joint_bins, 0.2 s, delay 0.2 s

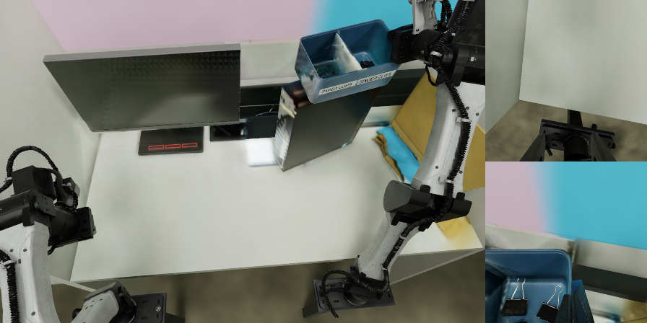R joints -19 112 150 -64 -27 -15, 476 -390 459, 90 18 -40, 21 -98 4, 3. L joints 19 61 66 -85 1 8, 165 366 192, 18 5 -98, 20 -98 -1, 40. Camera -86 -10 889, 51 -3 -86, -8 -100 -1

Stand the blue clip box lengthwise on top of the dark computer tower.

128 131 127 129 129 127 0 128 128 128 128 128 128 110
